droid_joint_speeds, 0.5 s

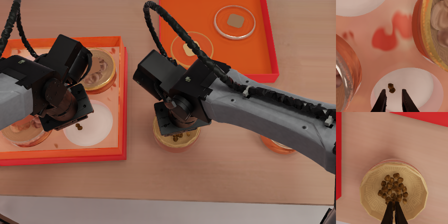R joints 51 106 80 -53 5 37, 250 -21 73, 18 7 -98, 25 -97 -3, 6. L joints -24 87 56 -51 -7 -49, 268 210 67, 19 5 -98, 43 -90 3, 24. Camera -4 0 725, 39 0 -92, 0 -100 0

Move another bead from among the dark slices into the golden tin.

[0.00, 0.00, -0.01, 0.01, 0.01, 0.00, 1.00, -0.01, 0.00, 0.00, 0.00, -0.01, -0.01, 0.73]
